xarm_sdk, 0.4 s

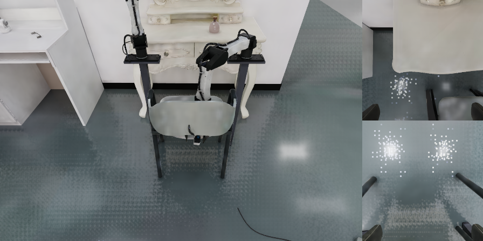R -331 -17 -332, -25 13 -96, 0 99 13, 94. L 279 348 320, 49 1 -87, 1 -100 0, 94. Camera -1133 -3 597, 72 6 -69, 5 -100 -3
right.set_servo_cartesian([-330.8, -17.4, -331.6, 172.2, -14.5, -177.9])
right.set_gripper_position(846)
left.set_servo_cartesian([278.7, 348.0, 320.3, 179.9, -29.3, 0.9])
left.set_gripper_position(850)

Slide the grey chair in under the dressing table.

right.set_servo_cartesian([-268.1, -32.7, -338.3, 174.9, -9.6, -178.8])
right.set_gripper_position(848)
left.set_servo_cartesian([278.6, 347.9, 320.5, 179.9, -29.4, 0.9])
